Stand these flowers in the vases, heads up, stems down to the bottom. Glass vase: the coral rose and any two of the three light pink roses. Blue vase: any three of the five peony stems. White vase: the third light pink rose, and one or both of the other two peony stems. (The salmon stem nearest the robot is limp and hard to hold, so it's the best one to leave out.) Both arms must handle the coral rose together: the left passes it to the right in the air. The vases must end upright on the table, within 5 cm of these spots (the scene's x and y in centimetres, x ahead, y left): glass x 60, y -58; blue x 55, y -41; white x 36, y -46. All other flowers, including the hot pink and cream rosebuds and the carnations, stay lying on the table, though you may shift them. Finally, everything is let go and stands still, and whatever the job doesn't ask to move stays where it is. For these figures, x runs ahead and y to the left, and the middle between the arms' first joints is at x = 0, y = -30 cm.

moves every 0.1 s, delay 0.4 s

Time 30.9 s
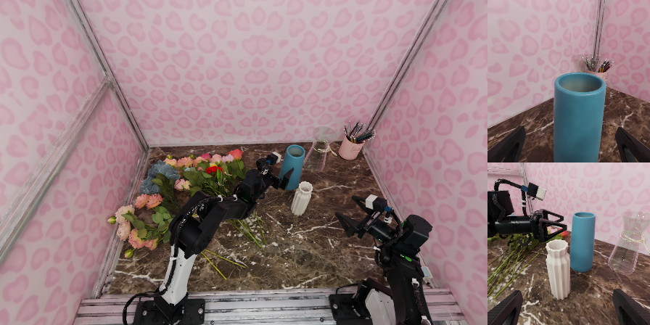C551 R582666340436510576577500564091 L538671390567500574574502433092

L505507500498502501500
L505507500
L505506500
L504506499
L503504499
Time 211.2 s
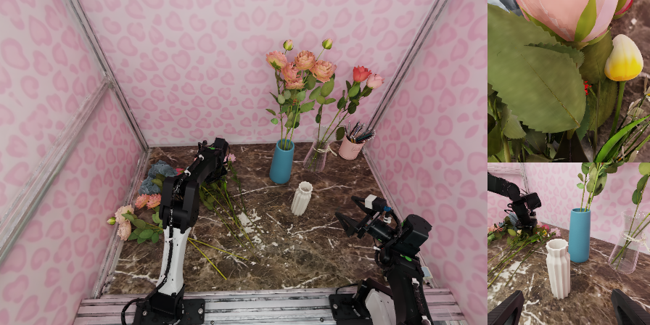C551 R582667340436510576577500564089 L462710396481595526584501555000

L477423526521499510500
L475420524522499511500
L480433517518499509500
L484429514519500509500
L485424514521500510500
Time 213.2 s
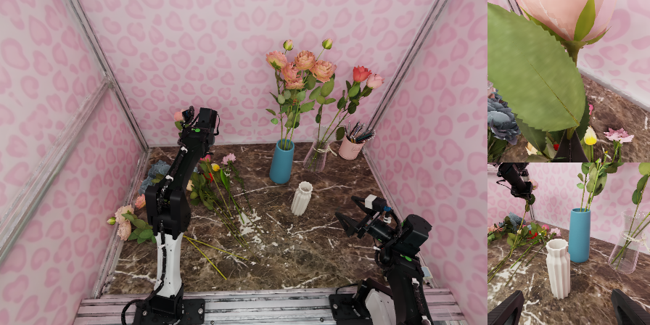C551 R582667340436510576577500564089 L447664414459565564583499555000

L501503501
L501504500
L501507500
L500508499
L500508500
L501507500
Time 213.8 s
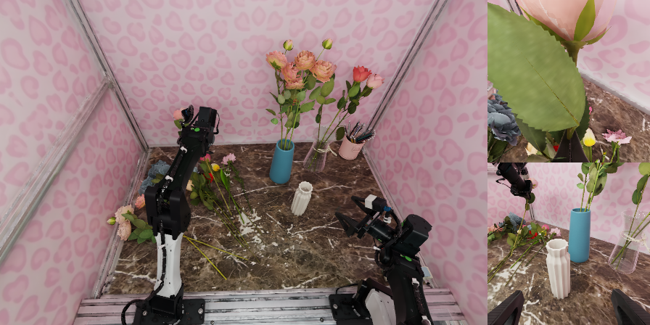C551 R582667340436510576577500564089 L447662415459565564583498555000

L501507500
L501507500
L500505501
L500504500
L501503500
hold
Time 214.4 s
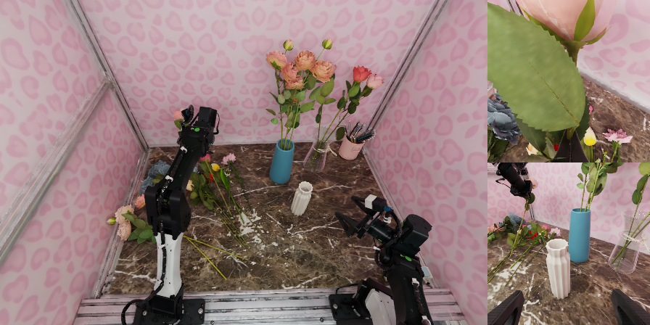C551 R582667340436510576577500564089 L447663414459565564583499555000

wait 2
L496485495505500503500
L492469490509500505500
L490445483515501508500
L489411481523502509500
L490413486523502507500
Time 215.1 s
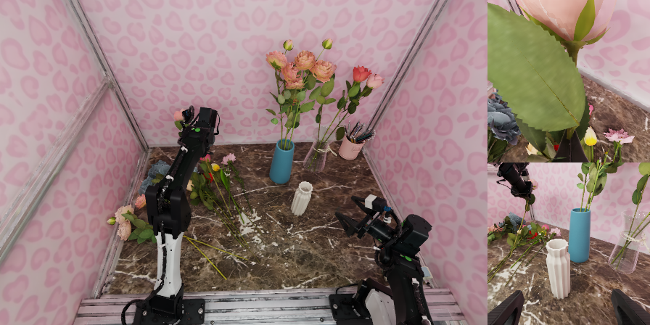C551 R582667340436510576577500564089 L447664415459566563583499555000

L507414486521508502500
L523427484515514499500
L541436480512520498500
L553436476513524496500
L558434473515526496500
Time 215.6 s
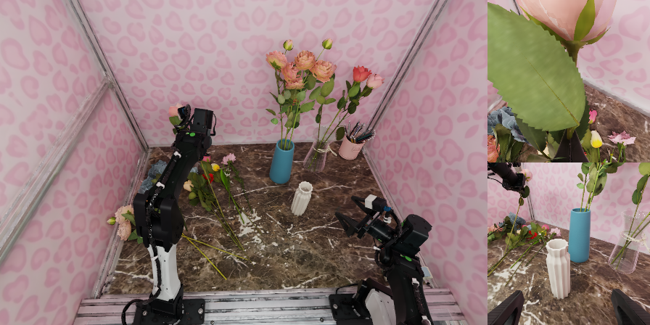C551 R582667340436510576577500564089 L445654409456557569585501553000

L559434472516526495500
L559437473517525495500
L559440474517525495500
L560442474517525495500
L560441473518525495500
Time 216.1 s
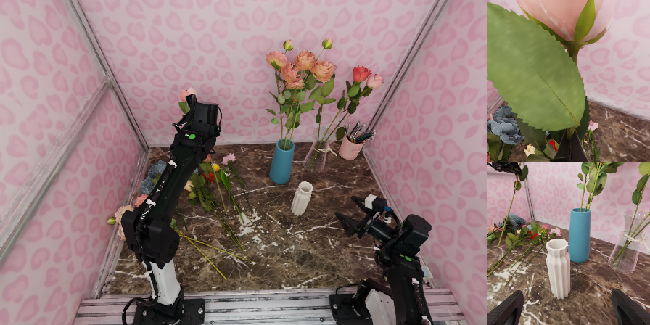C551 R582667340436510576577500564089 L462632402477546586595492530000

L553444474518522495500
L545445475518520495500
L538445476517517495500
L526452480515513495500
L526452480515513495500
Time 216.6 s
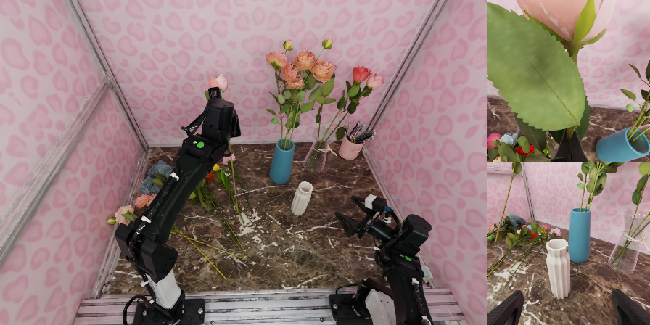C551 R582667340436510576577500564089 L487618395506534594599486499000

L529449478515514494500
L534445475517515493500
L527448478515513493500
L527450479515513494500
L529451479515513494500
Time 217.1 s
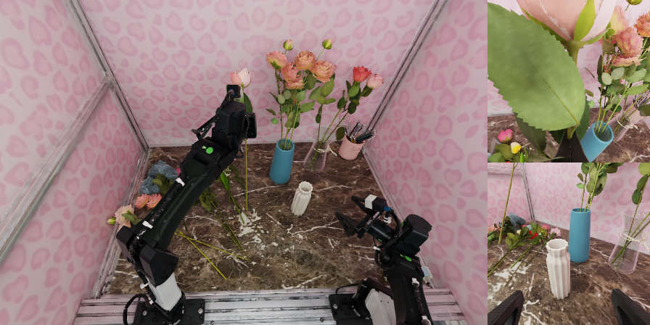C551 R582667340436510576577500564089 L501610390523525594597485480000

L535452478516515494500
L531461481514513495500
L533466483513513495500
L534466482513514495500
L538462479514515494500
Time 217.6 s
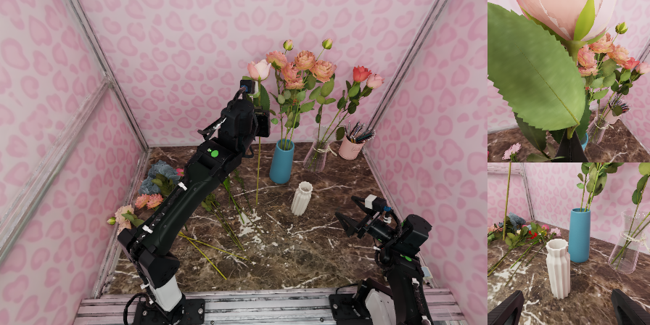C551 R582667340436510576577500564089 L512601385536515592593485466000

L531464480513513495500
L531464479514513495500
L532464479514514494500
L537463476515515494500
L530468479513513494500
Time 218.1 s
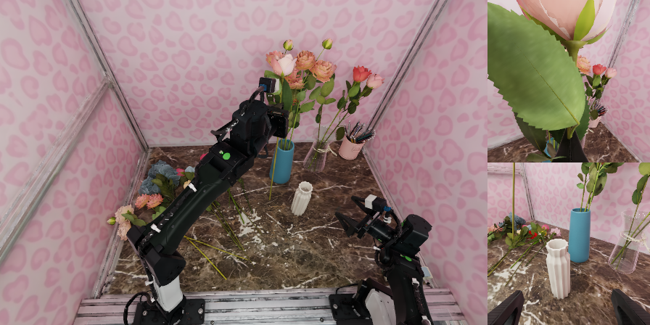C551 R582667340436510576577500564089 L528594379552504585585486449000

L528470478513512494500
L524471479513511494500
L523469479513511494500
L521471480512510494500
L517472481511509494500
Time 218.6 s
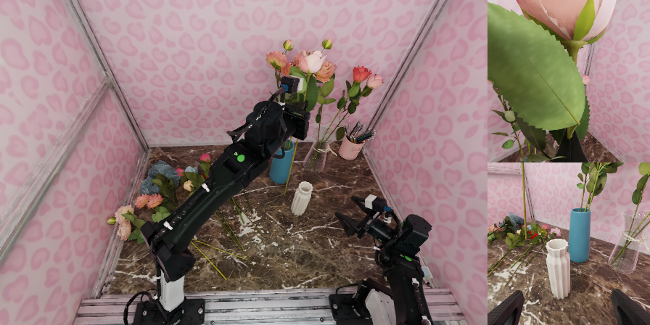C551 R582667340436510576577500564089 L542588373564495577576490436000

L511475484510507495500
L508476486509506495500
L506477487508506495500
L507477487508506495500
L507478487508506496500
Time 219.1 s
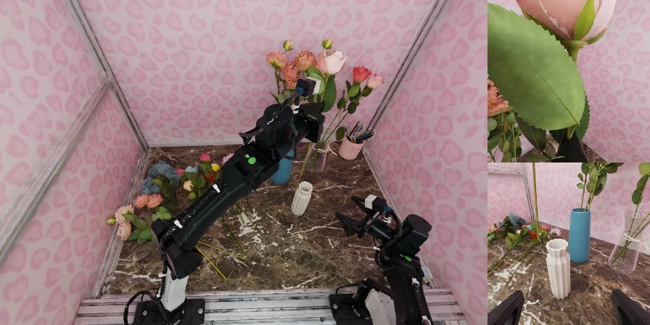C551 R582667340436510576577500564089 L551586369571488570569493428000

L507479487508505496500
L507480487508505496500
L505481488507505496500
L502481489506504496500
L500481490506503496500
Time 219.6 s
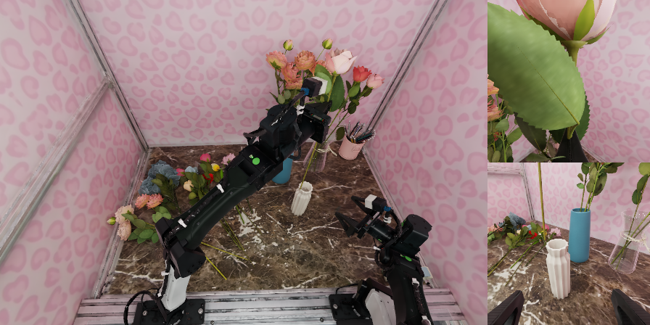C551 R582667340436510576577500564089 L554584367573484566566495425000

L498480491506503496500
L498481491506503496500
L498481492506502496500
L498483493505502496500
L498487494503501497500
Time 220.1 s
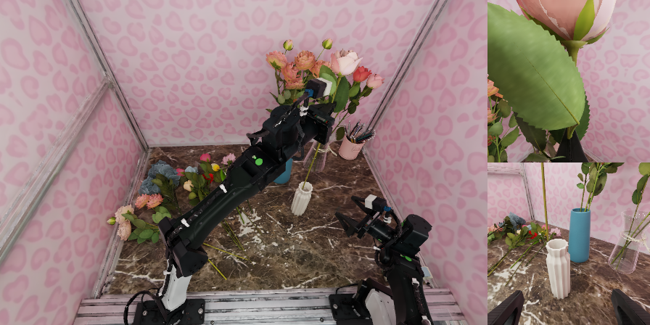C551 R582667340436510576577500564089 L556584366575483564565496424000

L499492496
L499498498
hold
L500502500
L500502500
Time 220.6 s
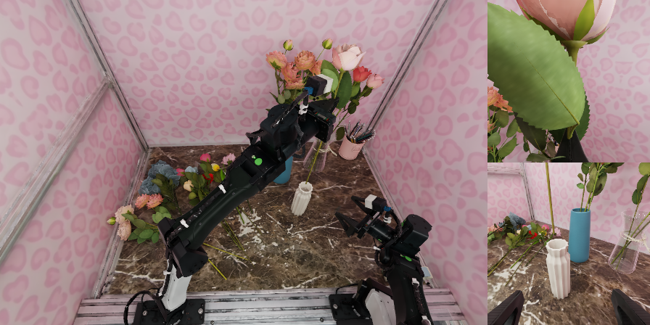C551 R582667340436510576577500564089 L556580365575478562563497422000

L500502501
L500502501
L499502501
hold
L499502501
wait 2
L498509501501500500500
L498516501502500499500
L498525501
L497520498504500496500
L495514497505501494500
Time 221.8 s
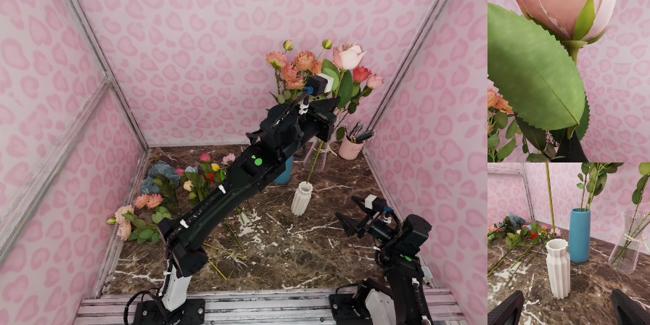C551 R582667340436510576577500564089 L556579364575477562563497422000

L494510497505501494500
L495511497505501494500
L495513499504500495500
L494506498504500494500
L494507499503500495500
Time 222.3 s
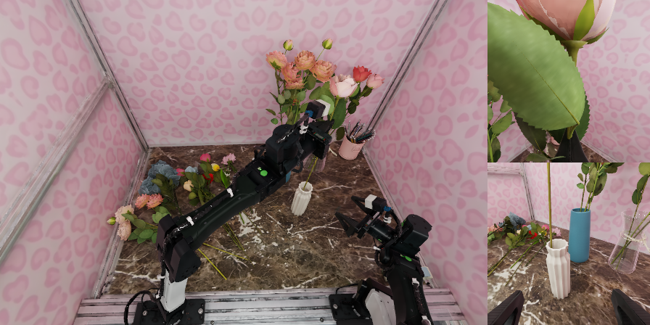C551 R582667340436510576577500564089 L559600367577485562563497422000

L495509499503500495500
L495510500502500495500
L495510500502500496500
L496507501502500496500
L496506501502500496500
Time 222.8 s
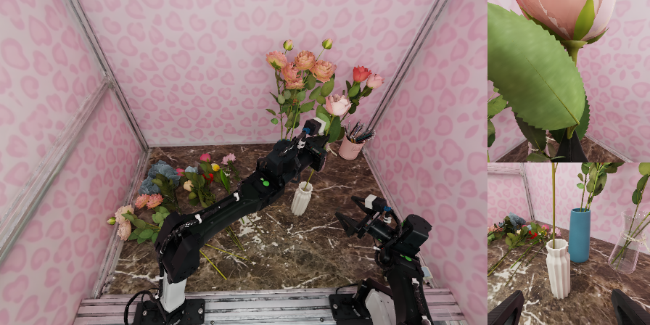C551 R582667340436510576577500564089 L560614367577487562563497422000

L497505502502500496500
L498505502501500496500
L498502503501500497500
L498504503
L499506504
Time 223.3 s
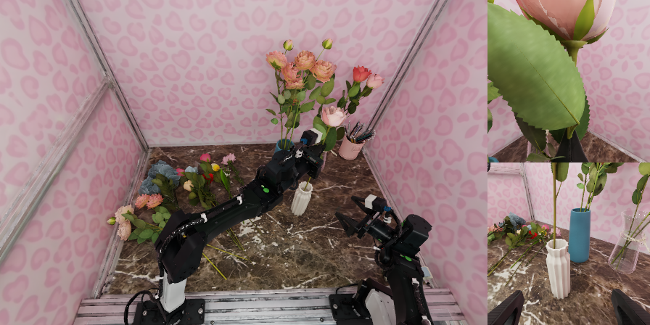C551 R582667340436510576577500564089 L560622367577488562563497422000

L500510504
L500511504
L500512505
L501511505
L501509505
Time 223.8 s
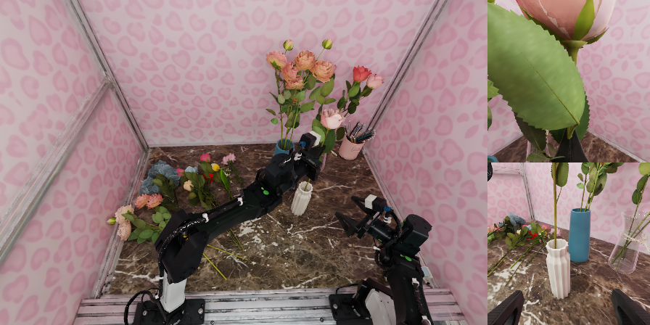C551 R582667340436510576577500564089 L560624367577487562563497422000

L501508505
L500508505499500499530
L501508505499500500530
L501509505498500500520
L501509505
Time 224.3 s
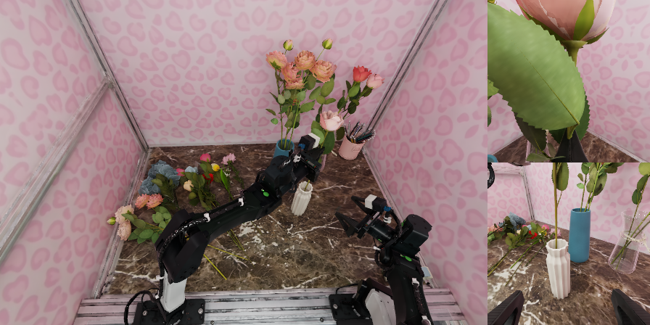C551 R582667340436510576577500564089 L560625367577486562563497422000

L500507503
L500503501
hold
hold
hold
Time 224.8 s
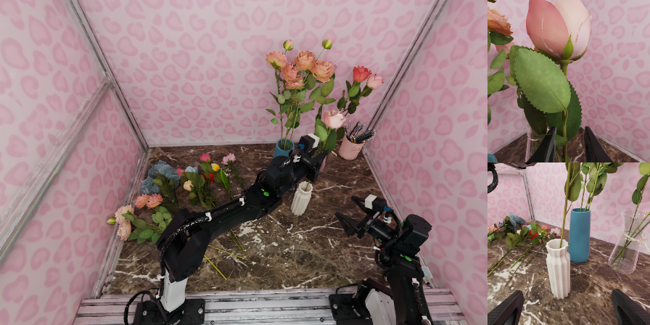C551 R582667340436510576577500564089 L560627368577486563563496422029

hold
hold
hold
hold
L489497492
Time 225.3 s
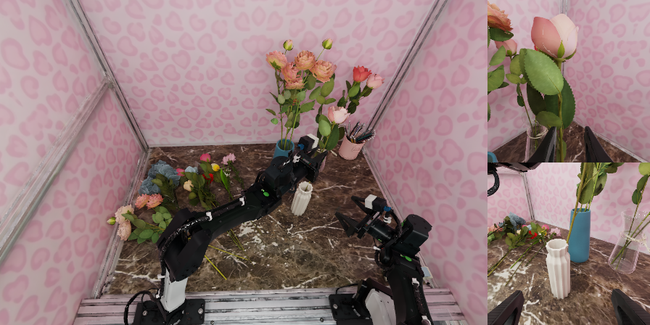C551 R582667340436510576577500564089 L560627368577487563563496422029

L479495483
L467492475
L459476470501499497500
L465466474503498495500
L469470479498495494500
L472484485493491496500
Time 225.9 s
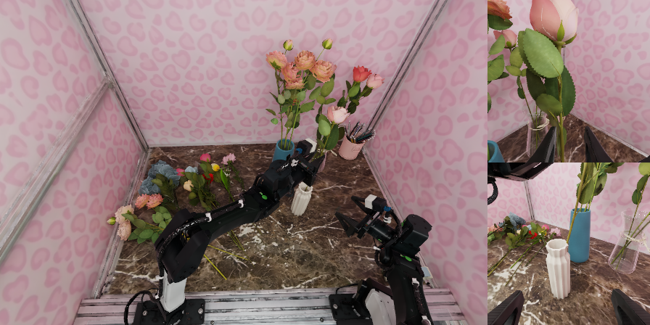C551 R582667340436510576577500564089 L558633367577492563563496422029

L473500489485487497500
L473506491481484498500
L469509492479482498500
L464514494478481499500
L457519495478480499500
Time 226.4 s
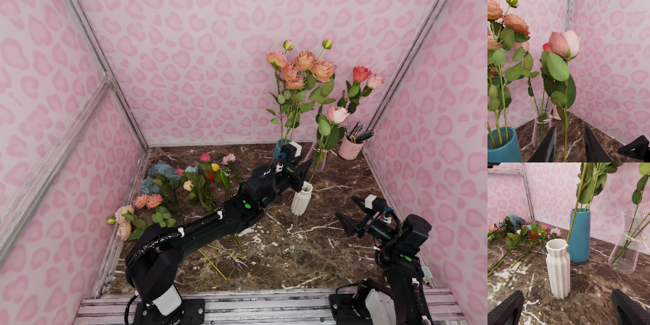C551 R582667340436510576577500564089 L546626359574490566565491425029

L454522494478479499500
L451526492477479500500
L450527491477479500500
L461521493484484500500
L461522492484485501496
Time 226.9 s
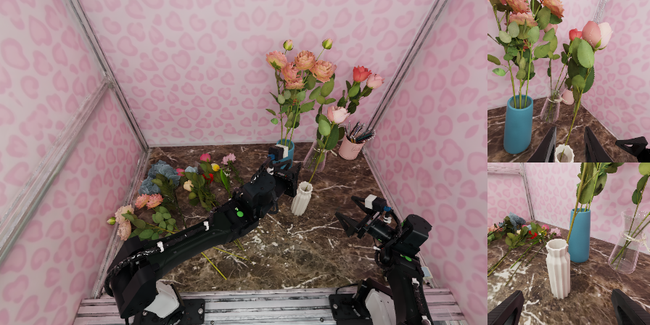C551 R582667340436510576577500564089 L536629356561505579577473443029

L459525491484484501500
L463521492486486501500
L459521490486485501500
L456522490485485500500
L459521491487486501500
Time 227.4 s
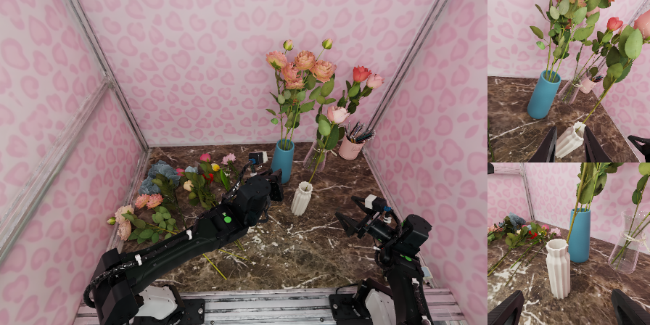C551 R582667340436510576577500564089 L523637354545523587585460466027

L455522492486485501500
L453524491485484501500
L456523491486485502500
L454524490486485502500
L452525489485484502500
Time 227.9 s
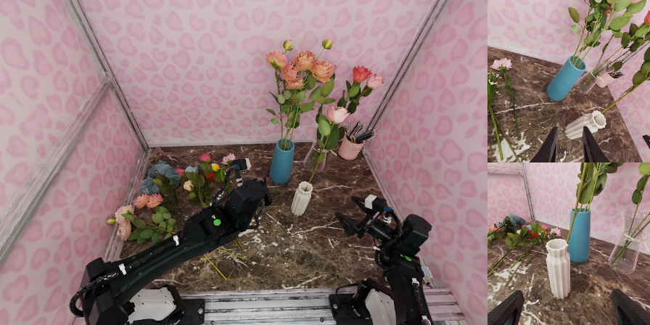C551 R582667340436510576577500564089 L512644351534536587588454484026

L455524489487485502500
L454524488486485502500
L454526486485486502500
L457524487486487502500
L457526485485487502500
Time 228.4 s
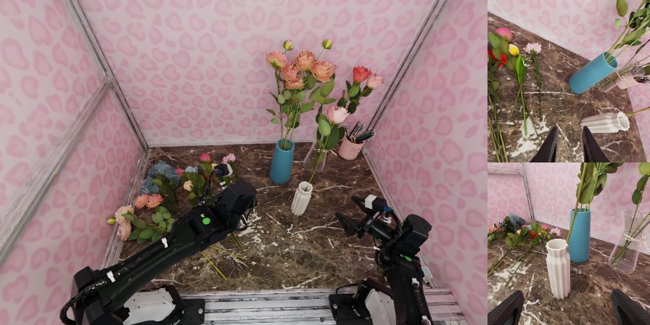C551 R582667340436510576577500564089 L497652349520551584587452509026

L457527484484487501500
L460525485485488501500
L459526483485488501500
L460527482484489501500
L462525483486489501500
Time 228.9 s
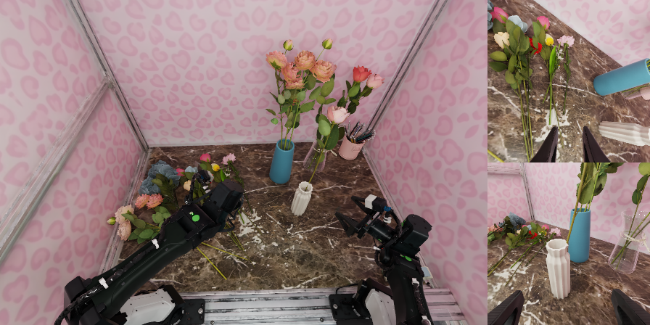C551 R582667340436510576577500564089 L483660347506564576583454532026

L462526482485489501500
L462527482484489501500
L465524483485490501500
L465525482484489501500
L465528481483489501500
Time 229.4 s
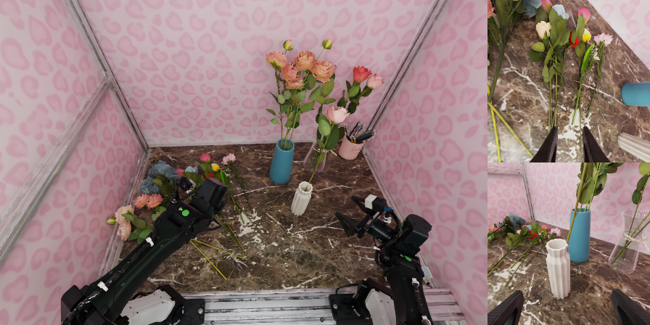C551 R582667340436510576577500564089 L469669344496576565575460552026

L468527482484490502500
L468531481483489501500
L468531481482489501500
L471527482484490501500
L473528482483490501500
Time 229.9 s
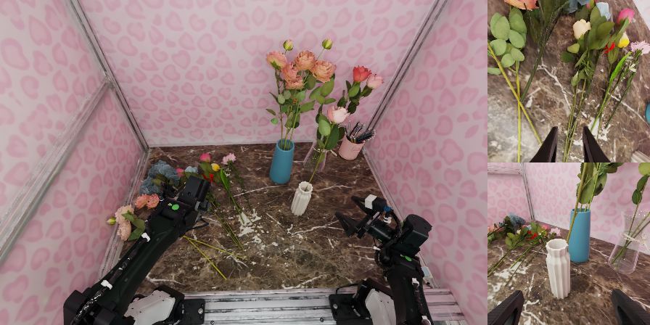C551 R582667340436510576577500564089 L455677342488585551564467570026

L476528482483490500500
L477527482484491501500
L481524482484492501500
L485520483486493501500
L487517484488493501500
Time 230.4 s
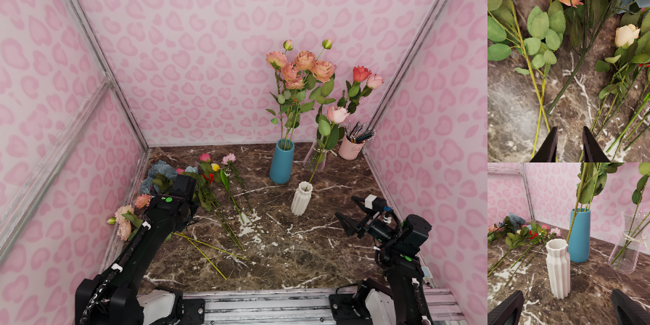C551 R582667340436510576577500564089 L444687339483593534551478583026

L488514485489494501500
L490511485491495501500
L492508485492496501500
L493507486492496501500
L493508486491496501500
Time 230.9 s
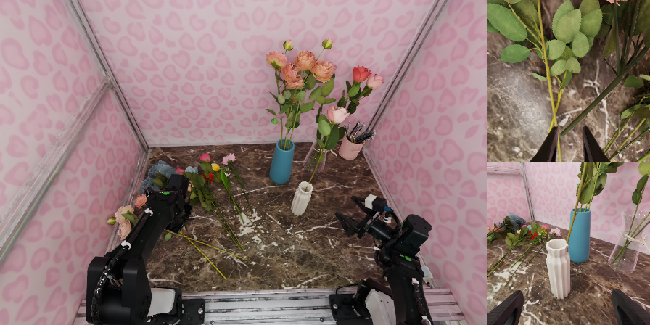C551 R582667340436510576577500564089 L438695338482596520541489590026

L492510486491496501500
L492509486491496501500
L494505487493497502500
L496502487494498502500
L497501488495499502500
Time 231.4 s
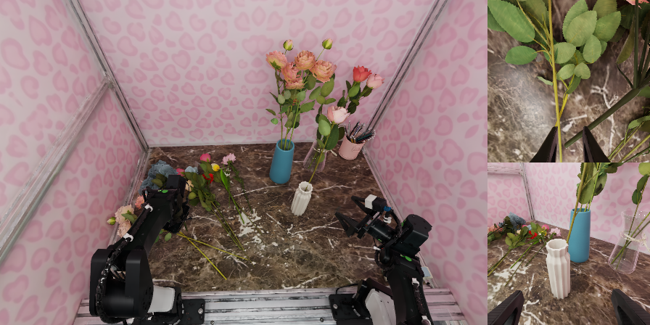C551 R582667340436510576577500564089 L436699337482597514536493593026

L497500488495500502500
L497500488495500502500
L497500488495500502500
L497500488495500502500
L497500490496500502500
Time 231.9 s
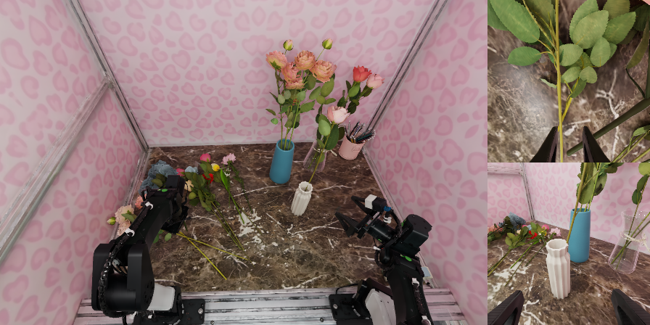C551 R582667340436510576577500564089 L435700337482598511533495594026

L498500493497500502500
L498499496
L498499498
hold
hold
hold
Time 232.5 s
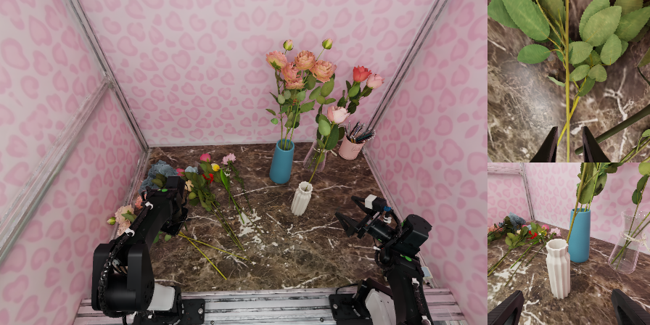C551 R582667340436510576577500564089 L435701334481598507533500594026

hold
L498506501
L496513501501499500500
L493521501
L491523504501498499500
L493518507
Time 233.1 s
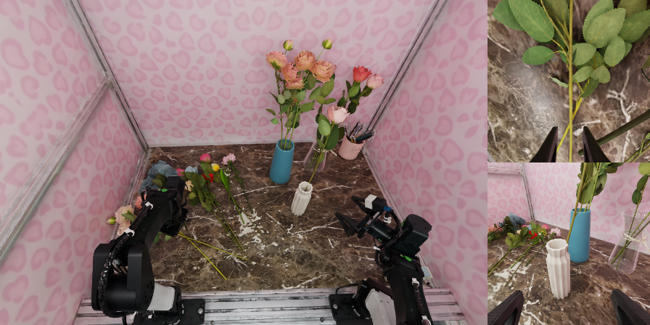C551 R582667340436510576577500564089 L434701333480598506533501594026

L495517509
L497516508
L497516506
L497515506
L498513507
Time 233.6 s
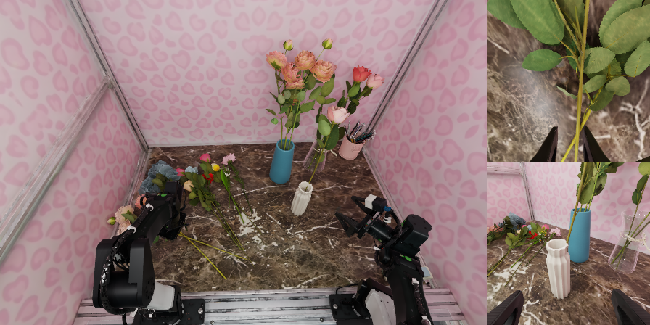C551 R582667340436510576577500564089 L432707332480598504530502595026

L498512506
L499512505
L499512505
L499512505
L499509504
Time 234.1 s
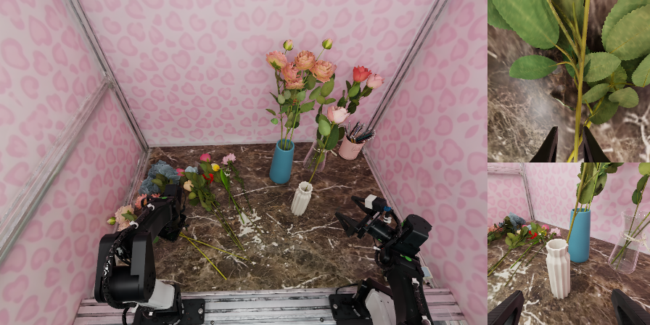C551 R582667340436510576577500564089 L431712333480598505530501595026

L499506504
L500504503
L500504503
L500504502
L500504502
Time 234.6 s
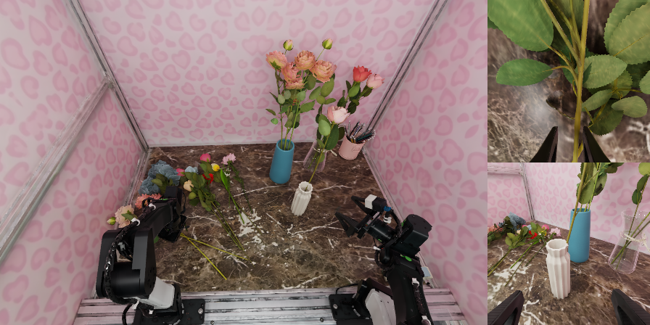C551 R582667340436510576577500564089 L430714333480598506530501595026

L500504502
L501503501
L501502500
L502500500
hold
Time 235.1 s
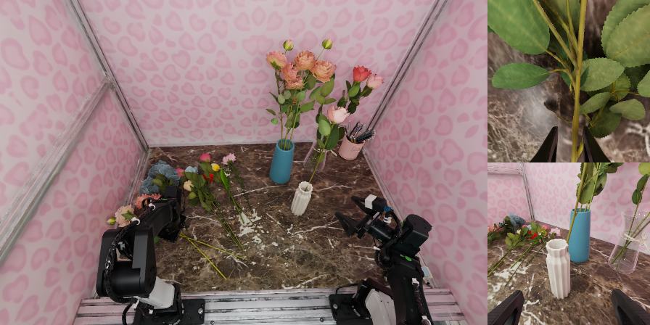C551 R582667340436510576577500564089 L430715334480598506530500595026

hold
hold
hold
L500500500500500501474
L500500500500500501474
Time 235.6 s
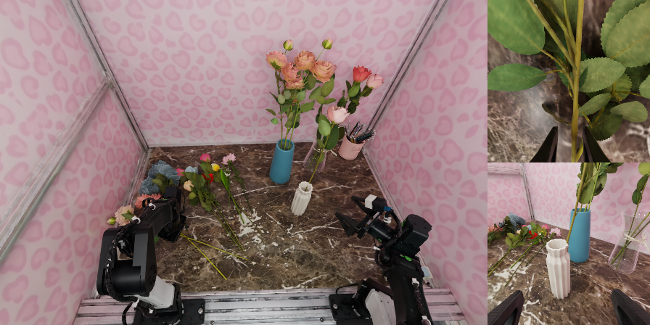C551 R582667340436510576577500564089 L430716334481598506531500595026

L500499500500500501491
hold
hold
hold
hold
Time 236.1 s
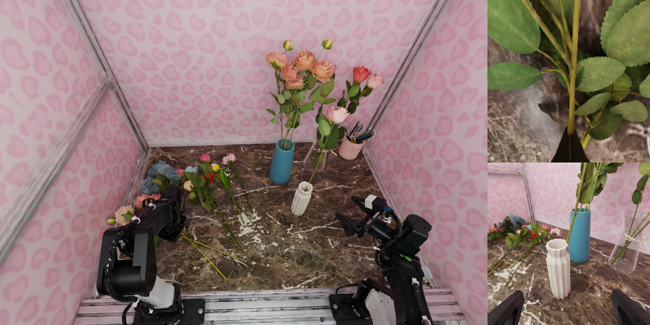C551 R582667340436510576577500564089 L430716334481598506531500595001

hold
L499487495502499504500
L499474490503499508500
L502456489506501513500
L505445490507502517500
L507440495507503519500
L506437500507503521500
L504437503507503521500
L502437504508504521500
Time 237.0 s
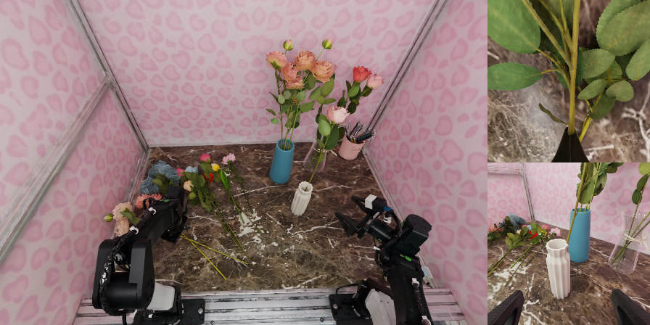C551 R582667340436510576577500564089 L431710332476597509533499594000

L500438507508505520500
L499440508508506519500
L497450507507505516500
L495461506505504514500
L493477502503501511500
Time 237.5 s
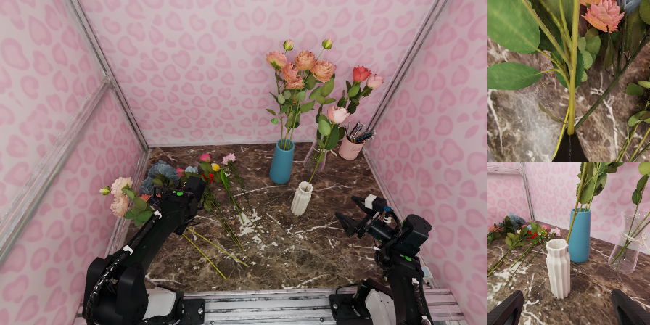C551 R582667340436510576577500564089 L439686335457587523544498590000

L494486501501500507500
L495492501501500505500
L497493502501499503500
L497494503502500503500
L498494503502500502500
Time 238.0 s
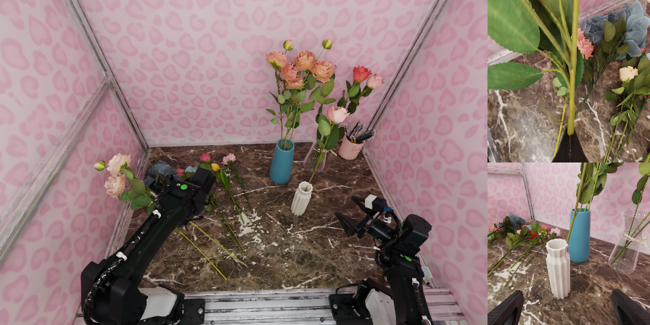C551 R582667340436510576577500564089 L440671338446578532550499586000

L498495502
L499496502
L500497501
hold
hold
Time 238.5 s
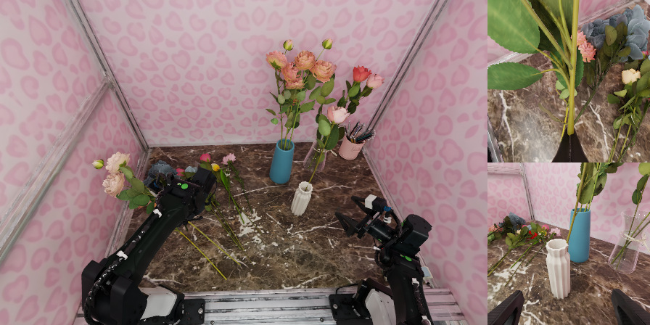C551 R582667340436510576577500564089 L439670338444577532550500587000

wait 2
L511492504503505500500
L523484508506509500500
L536473513510515500500
L542468515512518500500
L543465516513519500500
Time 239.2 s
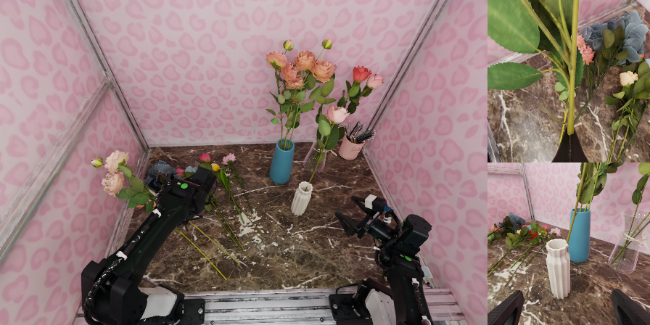C551 R582667340436510576577500564089 L439669338444576533550500586000

L543463517513520500500
L543461518514521500500
L544460518514521501500
L544459517514522501500
L545457517515522501500
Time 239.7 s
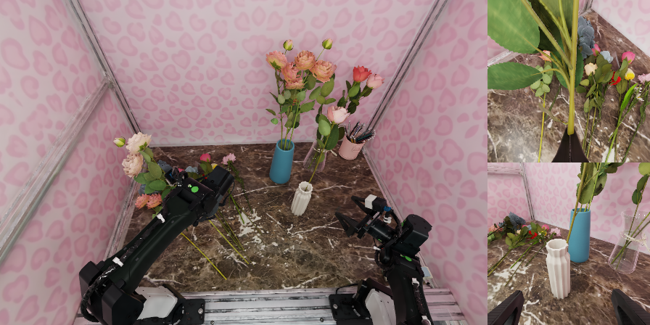C551 R582667340436510576577500564089 L455658343454571554568489572000

L545457517515522501500
L547456516516523501500
L548455516516523500500
L550454516517523500500
L551453516517524499500
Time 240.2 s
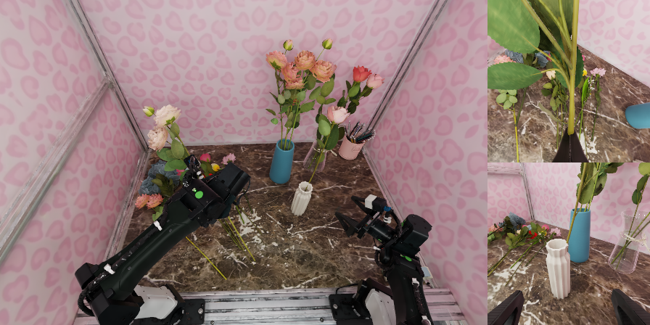C551 R582667340436510576577500564089 L472643348472560575585479548000

L554454515517524499500
L557457514517526499500
L561458513517527498500
L562458513518527498500
L564456512519528497500
